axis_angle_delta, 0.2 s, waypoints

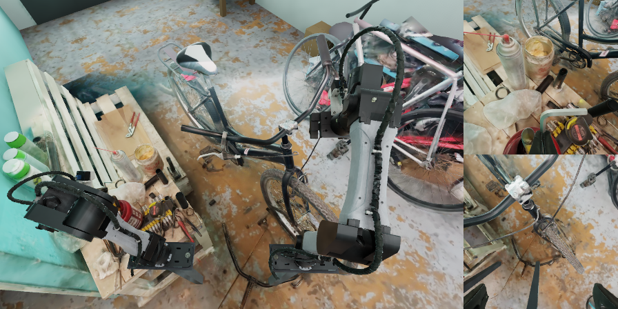R 283 -271 564, 47 0 -89, 0 -100 0, 93. L 204 459 314, 80 -12 -58, -10 -99 7, 3. Camera -139 -25 1111, 53 3 -85, 2 -100 -3

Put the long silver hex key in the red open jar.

right position: 0.0 0.0 0.0; gripper: 9.3
left position: -1.0 -0.2 -3.4; rotation: -0.34 -0.91 -0.22 4.2; gripper: 0.0
